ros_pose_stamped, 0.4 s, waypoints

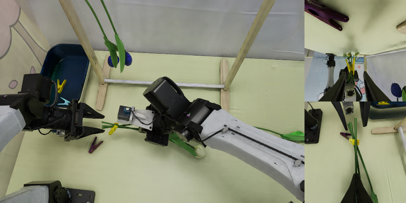R 214 81 89, -2 60 -80, 100 -4 -6, 3. L 218 203 103, 12 -78 -62, 98 18 -3, 41. Camera 60 -2 715, 36 9 -93, 10 -99 -6
right_pose: {position: {x: 0.2140, y: 0.0811, z: 0.0893}, orientation: {x: -0.692, y: -0.648, z: -0.210, w: 0.241}}
right_gripper: {position: 0.0029}
left_pose: {position: {x: 0.2183, y: 0.2034, z: 0.1033}, orientation: {x: 0.572, y: 0.693, z: -0.291, w: 0.328}}
left_gripper: {position: 0.0408}

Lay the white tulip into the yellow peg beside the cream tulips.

right_pose: {position: {x: 0.2171, y: 0.0855, z: 0.0833}, orientation: {x: -0.698, y: -0.652, z: -0.203, w: 0.217}}
right_gripper: {position: 0.0000}
left_pose: {position: {x: 0.2077, y: 0.2186, z: 0.1226}, orientation: {x: 0.574, y: 0.692, z: -0.302, w: 0.317}}
left_gripper: {position: 0.0421}
